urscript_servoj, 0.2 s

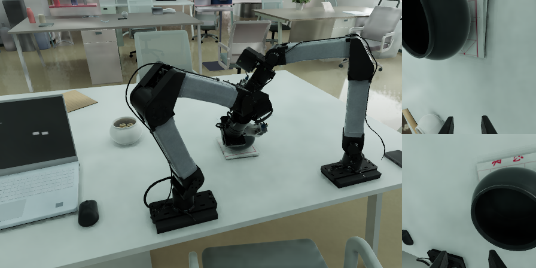R joints 48 101 88 -51 -11 66, 262 30 176, 15 45 -88, -23 -85 -47, 42. L joints -74 70 47 -53 -33 26, 151 113 128, 58 -5 -81, -80 10 -59, 29. Camera -555 434 631, 81 -26 -53, -30 -95 1
servoj([0.8355, 1.7605, 1.5291, -0.8835, -0.1882, 1.1529]) # right
rq_move(142) # right
servoj([-1.3001, 1.2146, 0.8132, -0.9259, -0.5774, 0.4543]) # left
rq_move(177) # left

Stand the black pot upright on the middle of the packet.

servoj([0.8155, 1.5682, 1.4353, -1.0252, -0.1927, 1.1223]) # right
rq_move(139) # right
rq_move(178) # left
